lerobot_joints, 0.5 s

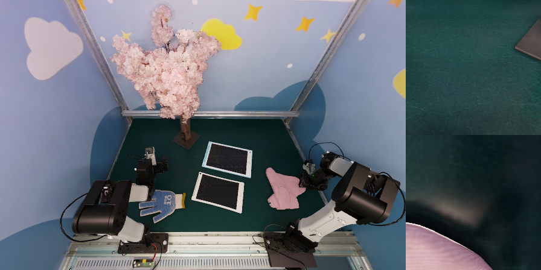R joints -36 102 59 -46 -1 -25, 237 -480 20, 1 1 -100, -22 -98 -1, 48. L joints -1 91 18 49 -4 -1, 373 316 77, 92 7 -39, 7 -100 -1, 95. Camera -56 70 799, 64 -1 -77, -1 -100 1
{"right_j1.pos": -36.5, "right_j2.pos": 102.5, "right_j3.pos": 58.6, "right_j4.pos": -46.4, "right_j5.pos": -0.8, "right_j6.pos": -24.7, "right_grip.pos": 50, "left_j1.pos": -0.6, "left_j2.pos": 91.3, "left_j3.pos": 17.9, "left_j4.pos": 49.4, "left_j5.pos": -4.3, "left_j6.pos": -1.3, "left_grip.pos": 100}

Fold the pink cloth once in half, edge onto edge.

{"right_j1.pos": -36.4, "right_j2.pos": 103.0, "right_j3.pos": 58.3, "right_j4.pos": -46.9, "right_j5.pos": -0.2, "right_j6.pos": -24.6, "right_grip.pos": 28, "left_j1.pos": -0.6, "left_j2.pos": 91.3, "left_j3.pos": 17.9, "left_j4.pos": 49.4, "left_j5.pos": -4.3, "left_j6.pos": -1.3, "left_grip.pos": 100}
